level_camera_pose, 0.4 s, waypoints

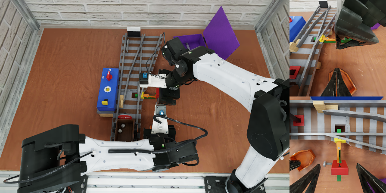R 58 634 325, -40 92 1, 2 0 100, 87. L 48 647 215, -1 58 81, 100 1 0, 0. Camera 716, 0 90 44, 100 0 0
R514659331460592501502500600087 L512662304499558581600501500000

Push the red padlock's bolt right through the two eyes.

R513661331460592502503500600088 L512662304499558581600502500000
